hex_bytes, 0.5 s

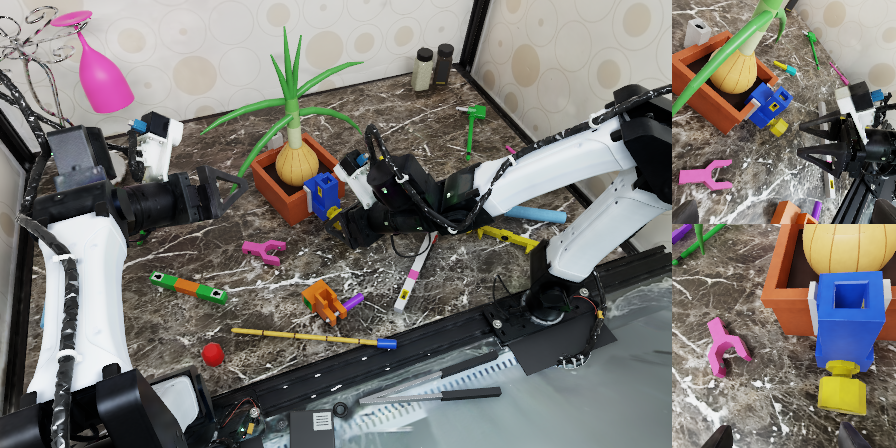R 10 630 513, -68 60 42, 65 22 73, 60. L -173 483 448, 61 45 65, 76 -55 -34, 95. Camera 730, 0 78 62, 100 0 0

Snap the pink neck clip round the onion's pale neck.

8F46B391E88C69958F5C6800800800800800800005
